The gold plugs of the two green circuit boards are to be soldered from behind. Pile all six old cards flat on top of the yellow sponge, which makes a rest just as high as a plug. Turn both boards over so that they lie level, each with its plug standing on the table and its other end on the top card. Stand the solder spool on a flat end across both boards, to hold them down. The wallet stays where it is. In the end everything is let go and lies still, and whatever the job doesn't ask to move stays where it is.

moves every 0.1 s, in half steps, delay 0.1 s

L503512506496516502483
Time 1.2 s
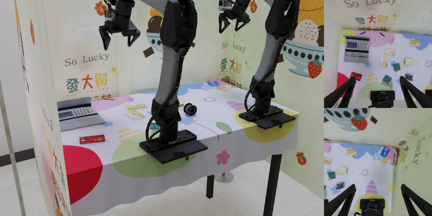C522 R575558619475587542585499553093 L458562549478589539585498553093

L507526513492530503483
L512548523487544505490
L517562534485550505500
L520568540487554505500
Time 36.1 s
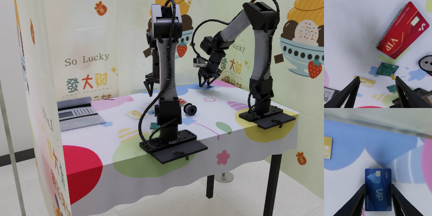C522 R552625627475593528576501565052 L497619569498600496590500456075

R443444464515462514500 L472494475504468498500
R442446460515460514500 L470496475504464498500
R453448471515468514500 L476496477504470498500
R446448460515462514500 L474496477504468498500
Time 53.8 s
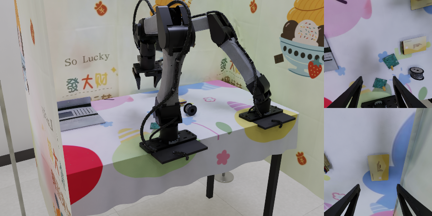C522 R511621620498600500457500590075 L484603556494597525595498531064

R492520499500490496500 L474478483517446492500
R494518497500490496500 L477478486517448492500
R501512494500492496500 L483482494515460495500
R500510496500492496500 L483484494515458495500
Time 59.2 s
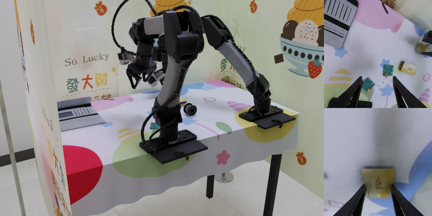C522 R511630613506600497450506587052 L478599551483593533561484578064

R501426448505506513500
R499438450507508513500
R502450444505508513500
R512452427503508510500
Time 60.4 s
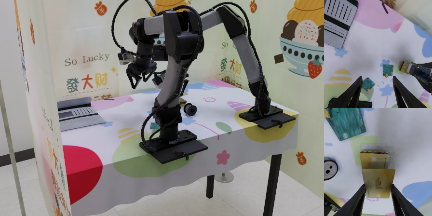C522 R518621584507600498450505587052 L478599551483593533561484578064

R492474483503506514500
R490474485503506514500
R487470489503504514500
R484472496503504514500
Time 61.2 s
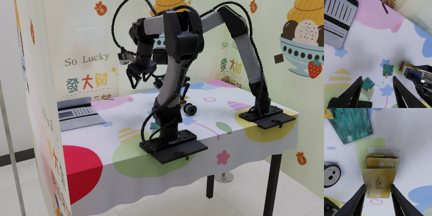C522 R519624580507600499452505587052 L478599551483593533561484578064

R486470503503504512500
R486470503503502512500
R486470501503502512500
R488470501501502512500
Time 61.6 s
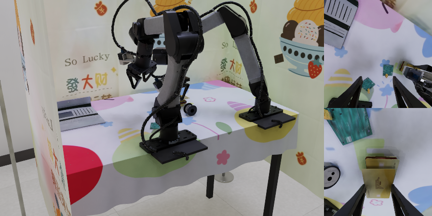C522 R519624580506600499452504588052 L478599551483593533561484578064

R488472501501502510500
R492478501501502508500
R494490499
R496496500
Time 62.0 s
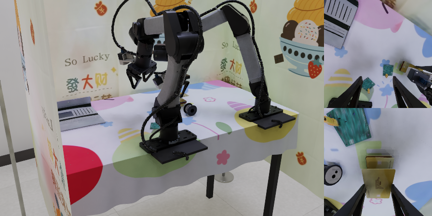C522 R518621581502600500452501588052 L478599551483593533561484578064

R496498500
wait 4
R492506499
R488510497500502500500
R486514497
R484520494
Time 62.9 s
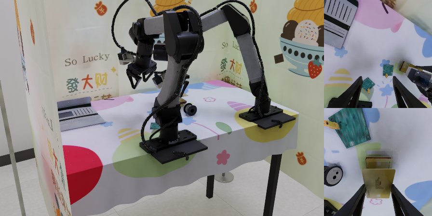C522 R517621580501600500453500588052 L478599551483593533561484578064

R488522497
R494528497
R498536500
R500538500499502494500
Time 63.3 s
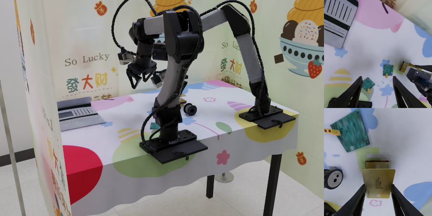C522 R515621580498600500453499589052 L478599551483593533561484578064

R504536498499502494500
R508534497499502492500
R510532497497500492500
R513532495497500490500
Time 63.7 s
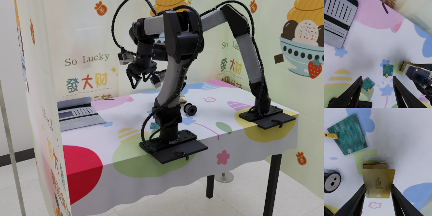C522 R514621580497600501454498589052 L478599551483593533561484578064

R513532495497500490500
R512528497497500490500
R508518497499500494500
R504506498
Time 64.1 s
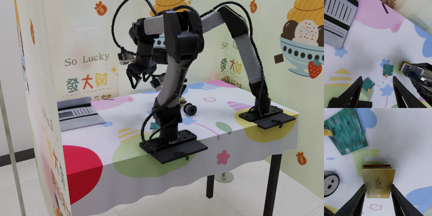C522 R515625580500600500454500589052 L478599551483593533561484578064

hold
hold
hold
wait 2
R500498502500500500540 L504504500498502500500
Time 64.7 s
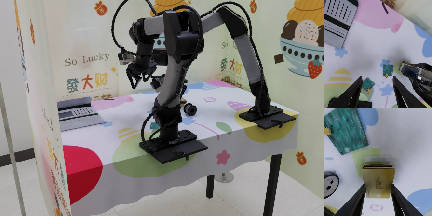C522 R515626579501600500454501589052 L478599551483593533561484578064

R500498502500500500540 L510508501498506502500
R500476502500500500525 L516512500498508502500
R500454502 L522518500498510504500
R498448502494496516500 L524516504499512506500
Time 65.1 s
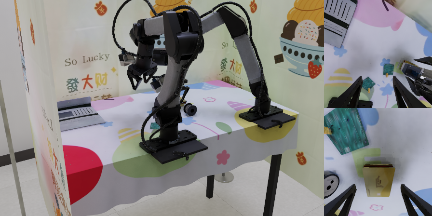C522 R515625579502600499454501589092 L479600551484594532562484577064

R496450502491494533500 L523514506499512508500
R500452500487490545500 L517512508501510508500
R497450506486488553500 L517512510501510508500
R485450509490484559500 L515514508501508508500
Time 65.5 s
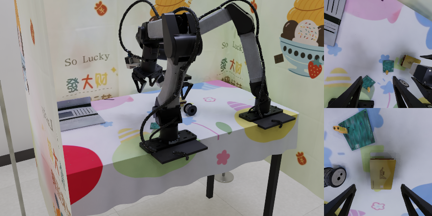C522 R518620578492599494453501588093 L484603550486594531568486572064

R481450508494480562500 L517514510501508510500
R481450506498476562500 L517514508503508510500
R479448508501476564500 L515512510503506508500
R479446508505474565500 L515512510503506508500
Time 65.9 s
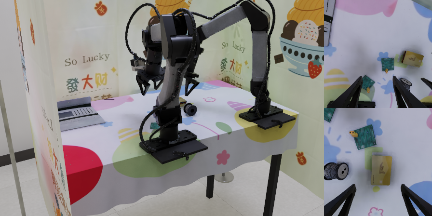C522 R520616579468594488449493586093 L488606550486594531573488568064

R481446510507474565500 L515510510503506508500
R481442510511474566500 L517512510501506508500
R483442512515474566500 L515512508503506508500
R483440510519472564500 L515514510503506508500
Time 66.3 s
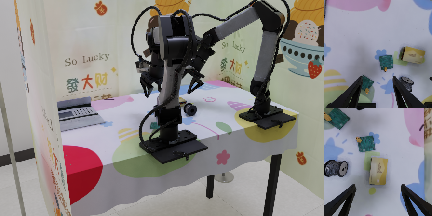C522 R522612580446583486446479582093 L492608550486594532577490563064

R485438510521472565500 L517516508501506508500
R487436513526472563500 L517514510503506508500
R491436511528472563500 L517514510503506508500
R493436511532472562500 L515516510503506508500
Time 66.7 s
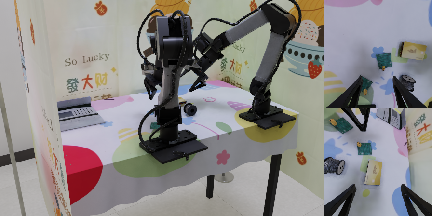C522 R524609582429568485446461575093 L496611550487594532581492559064

R495436510534472562500 L515514510503506508500
R495434510538472560500 L515514512503506508500
R497432510540474558500 L513516509503506508500
R499432510544474557500 L511516509501506510500
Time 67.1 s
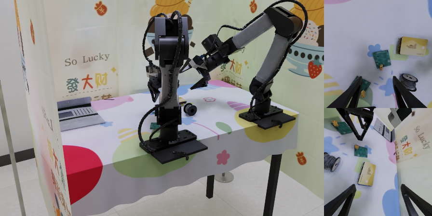C522 R525605583416551484451440564093 L499614550487594532584493554064

R503434510547474555500 L509516509501506510500
R503436508549474553500 L509516511501506508500
R505438507549476553500 L507516509501506508500
R506440505551476552500 L505516509501506508500
